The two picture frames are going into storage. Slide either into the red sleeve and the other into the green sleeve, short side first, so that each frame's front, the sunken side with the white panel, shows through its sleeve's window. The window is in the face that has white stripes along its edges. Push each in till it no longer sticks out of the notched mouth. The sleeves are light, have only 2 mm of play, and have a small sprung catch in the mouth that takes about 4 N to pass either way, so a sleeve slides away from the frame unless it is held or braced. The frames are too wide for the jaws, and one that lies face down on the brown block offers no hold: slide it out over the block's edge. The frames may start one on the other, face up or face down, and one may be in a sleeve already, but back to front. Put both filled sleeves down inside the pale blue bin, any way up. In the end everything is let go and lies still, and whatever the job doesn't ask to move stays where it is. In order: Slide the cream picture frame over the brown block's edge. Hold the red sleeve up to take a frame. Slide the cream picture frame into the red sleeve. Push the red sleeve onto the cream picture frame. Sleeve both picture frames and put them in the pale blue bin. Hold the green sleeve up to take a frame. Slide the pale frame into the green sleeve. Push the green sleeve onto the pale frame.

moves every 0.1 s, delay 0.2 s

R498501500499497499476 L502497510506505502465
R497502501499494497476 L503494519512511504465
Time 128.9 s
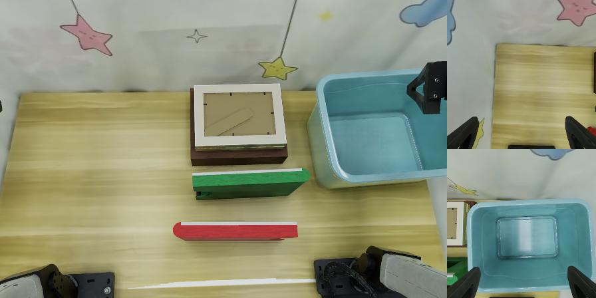C572 R587607312498588548600500504094 L411607301498588547600500505094

R492505502498490496487 L508497524516517506482
R489507504497487495500 L514497525520521506500
R485509505495485494500 L519495524523524507500
R484510505495485494500 L521493525525525507500
R484509504495485494500 L522492526525526507500
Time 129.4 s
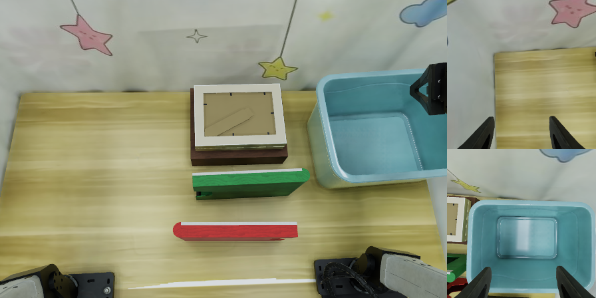C572 R585608313496589546599497514070 L412612305501584555599505491060

R486507502496485493500 L522492527525526507500
R487506502496485493500 L523492527526527507500
R487506502496484493500 L524492526527527508500
R487506502496484493500 L525491524527527508500
R486505502496484493500 L525489523528527508500
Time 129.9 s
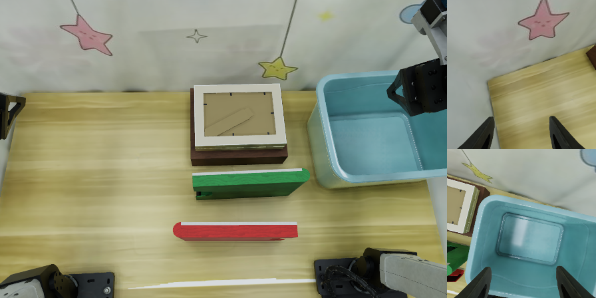C572 R577613316492592539593493535070 L419618312515570570592516464060

R486504501496484492500 L526488522528527508500
R486504501496484492500 L526489521529527508500
R487504500496484493500 L527488519529527508500
R488504500496485493500 L528488517529527509500
R488504500496485493500 L528487516530526509500
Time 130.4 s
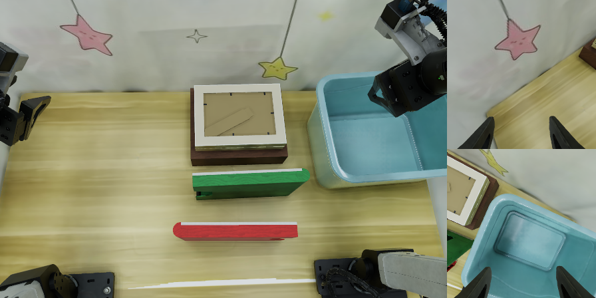C572 R571616318491594534585489552070 L425624317529557577580529448060

R487505500496484492500 L529489514530526509500
R487505500496484492500 L528491512529526508500
R487506500496484493500 L528492512528526508500
R487505500496484493500 L528495511528526509500
R487506500496484493500 L528499509527526509500
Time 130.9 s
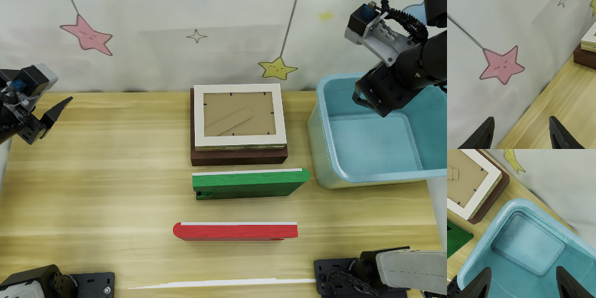C572 R565620320491596528573487567070 L432628322546540579562550439060

R487506500496484492500 L529500505527526509500
R488506499495484492500 L528500504528526508500
R488506499495484492500 L529500502528526508500
R488506499495484492500 L529501500528526508500
R488507498495484492500 L529501497528526508500
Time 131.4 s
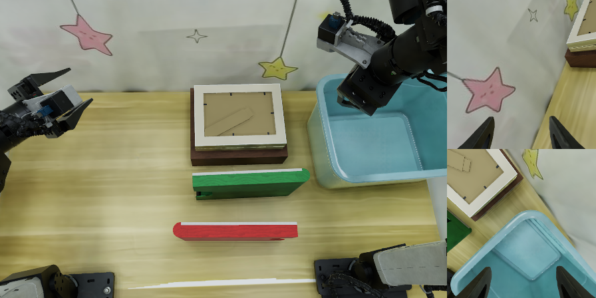C572 R558624322493597522556486581070 L441635325565526572539570440060

R488508499495483493500 L528503495528525508500
R489508498495483493500 L528505494527525507500
R489508498495483492500 L528507493527524507500
R489508498495483492500 L528509491527524507500
R489508498495483492500 L527510489527524506500
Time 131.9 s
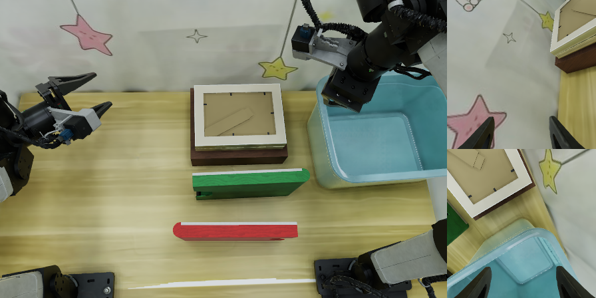C572 R552628324495598517538486591070 L449641326580515558519586452060

R490509497495484492500 L527511488527524506500
R490509497494484492500 L526512487526523505500
R490509497494484492500 L526512487527523505500
R491510497494483492500 L525512488527523504500
R492510496494484492500 L523510490527522504500
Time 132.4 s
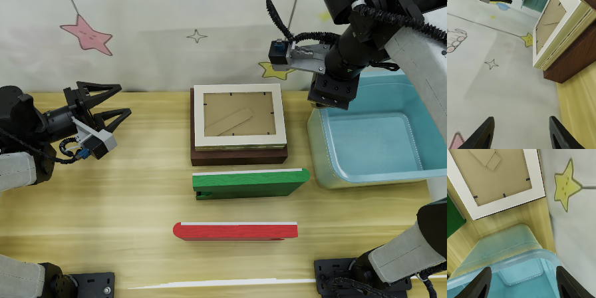C572 R547632325498599513519488597070 L458650324592508539505595471060

R494509495495485492500 L521507492526520503500
R495506495495487493500 L517504492523517502500
R498504495496490494500 L514504493517514501500
R499503495496493495500 L511504494512511501500
R500503495496494495500 L509504496509509501500
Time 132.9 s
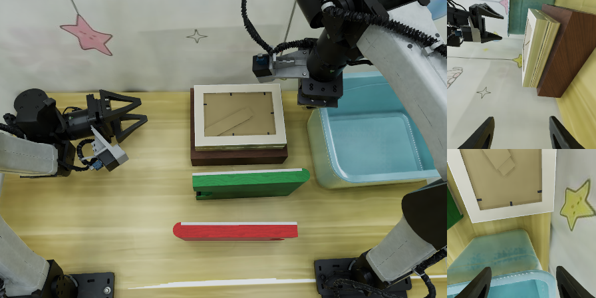C572 R543636326501599510505490599070 L464655322597503524499600490060

R499503495496495495500 L508505497506508500500
R499503495496495495500 L507508497504507500500
R499503494496496495500 L507509497503507500500
R500502494496496496500 L507507497502506500500
R501501494496497496500 L506504498502505500500
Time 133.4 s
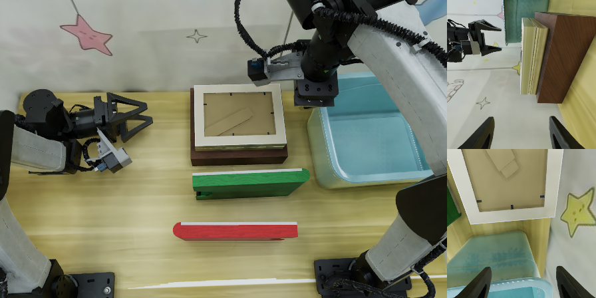C572 R542638326503600509500491600070 L466658322598502518498600497060

R502500494497497496500 L504503498502504500500
R502499494497498497500 L503502498502504500500
R502499493497498497500 L503502498502504500500
R502499493497498497500 L503502498501504500500
R502499494497498497500 L503502498501504500500
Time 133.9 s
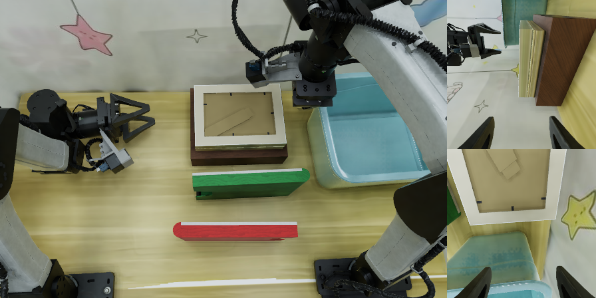C572 R542638326503600509499491600070 L466658322599502517498600498060

R502500496497499497500 L502502498
R502501497 L502502498
R502501498 L501502499
hold
hold
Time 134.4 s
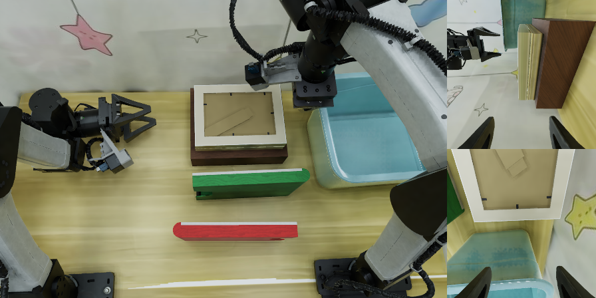C572 R542638325506600506497494600070 L467659321599502514498600500060

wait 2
R497505505501500501500
R495511510
R494526510
R495539511500500500500
R496543508499500500500
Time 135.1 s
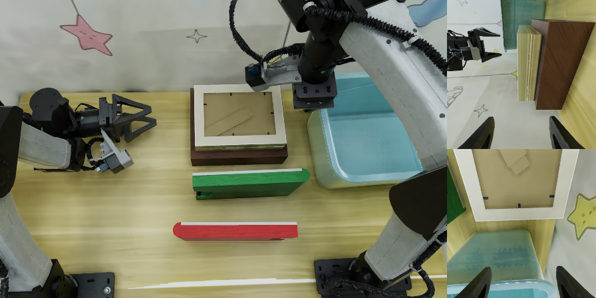C572 R542640325506600505497495600070 L467659321599502513498600500060

R497541506499500500500
R498538503500500500500
R500533500499500500500
R501528499
R499518502
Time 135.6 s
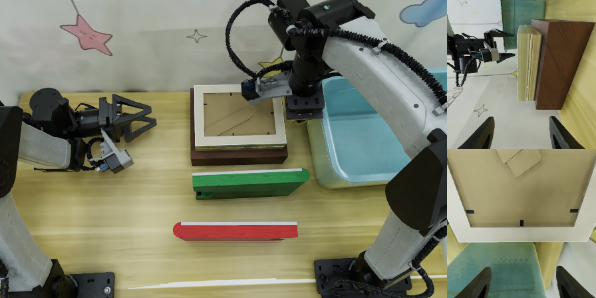C572 R543654324509600499497502600070 L467659321599502513498600500060

R499512503
R489505504
R482504502
R475503500
R472502501
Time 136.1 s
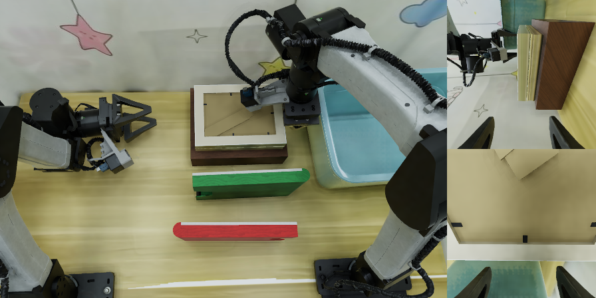C572 R541658324509600499496501600070 L467659321599502513498600500060

R471499503501503501500
R472498500500504501500
R473498498499504501500
R474499496498504501500
R483500496498505501500
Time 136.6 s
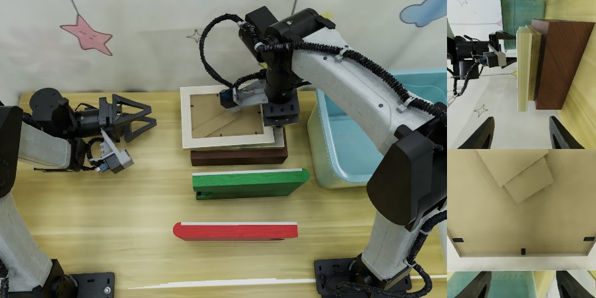C572 R530658325510600502493498600070 L467659321599502513498600500060

R490500495498505501500
R497501495497505501500
R498500496497504501500
R503494490495504499494
R508487485492503497494
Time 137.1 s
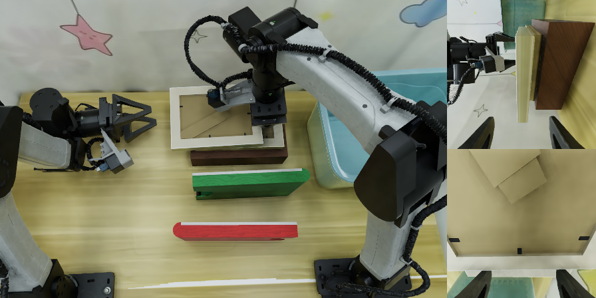C572 R527658325510599502494498600069 L467659321599502513498600500060

R503468486497505501500
R496452489502507505500
R490453479503507507500
R486457466503506507500
R485461455502505507500
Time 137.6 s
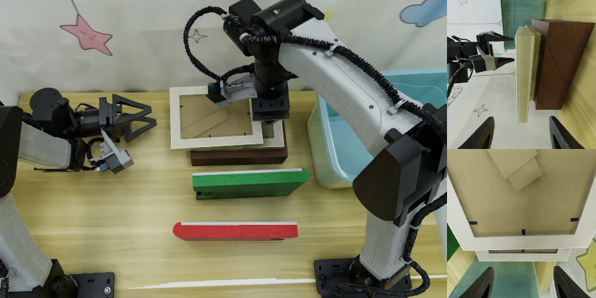C572 R526649324509600503498498600064 L467659321599502513498600499060

R491471464501505506500
R494480463500506505500
R494487460498506504500
R492487454498506504500
R491485462499505504500
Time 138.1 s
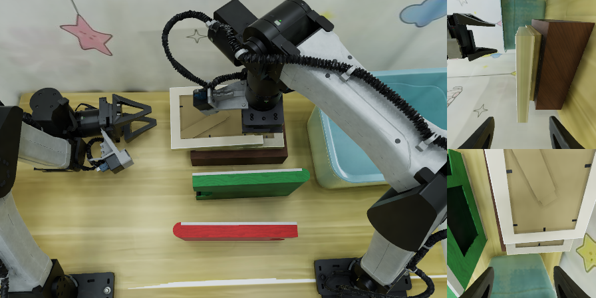C572 R519640309505600505500495600064 L467659321599502513498600499060

R492485462499505505500
R493488460499506504500
R492490454498506504500
R493490462499505504500
R494490462498506504500
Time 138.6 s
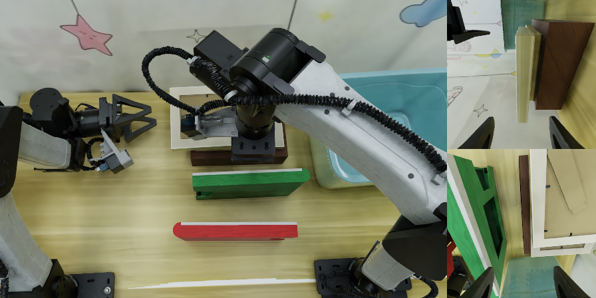C572 R513638294503600505501495600064 L467659321599502513498600499060

R495491461498506504500
R495492455498506503500
R496492461498505504500
R497491463498505504500
R499492466497505503500
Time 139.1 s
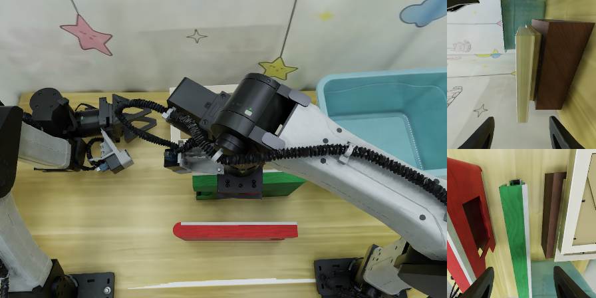C572 R508637280501600504501496600064 L467659321599502513498600499060

R499493466497504503500
R499494466497503503500
R502494473498504503500
R503493479498503503500
R503493482498502503500
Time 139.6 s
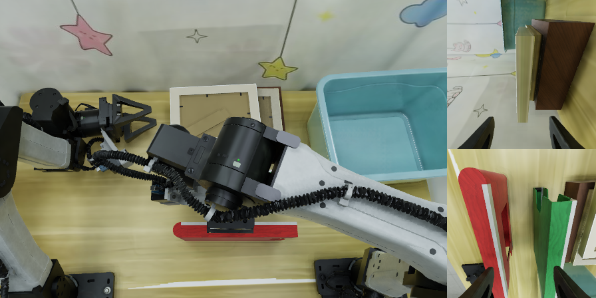C572 R505636270501600503502497600064 L467659321599502513498600499060

R503494484498501502500
R504494485
R504494486499501502500
R505494486499500502500
R505494486
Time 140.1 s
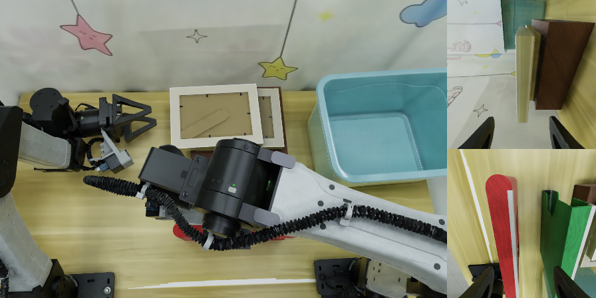C572 R504636265500600502501498600064 L467659321599502513498600499060

R506494489
R506494492499501502500
R507494495499502502500
R507494495499502502500
R507494495499502502500
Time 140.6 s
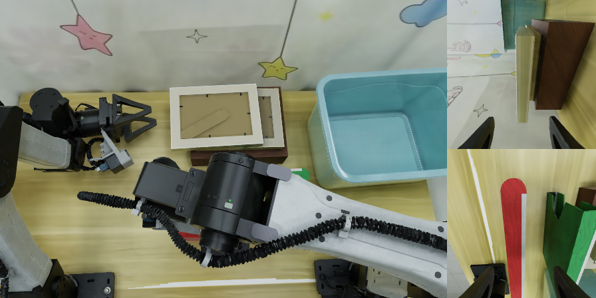C572 R503636263500600502500498600064 L467659321599502513498600499060

R507494496499502502500
R506494496
R503496497
R502500498
R500502499
hold
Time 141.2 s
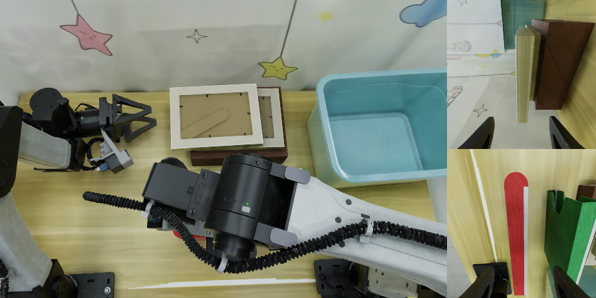C572 R505634262498600502501498600064 L467659321599502513498600499060

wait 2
R494502501500499502500 L504500499498501500500
R489503501500499504500 L508499498496502500500
R487517500501499504500 L519496500499504500500
R486529500501498503500 L526493502502504501500
R486527501501498504500 L522492504503503500500
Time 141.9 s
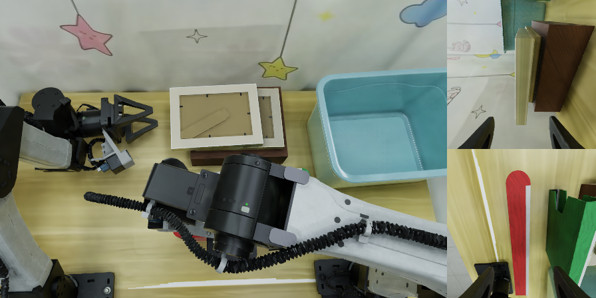C572 R505637261500600501501499600064 L471659321599502510498600497060

R487522503501499505500 L517496503
R489518503501500505500 L512498503502500500500
R492518503501500504500 L512499502
R492515503501499504500 L512500502
R490511503502499505500 L509500502
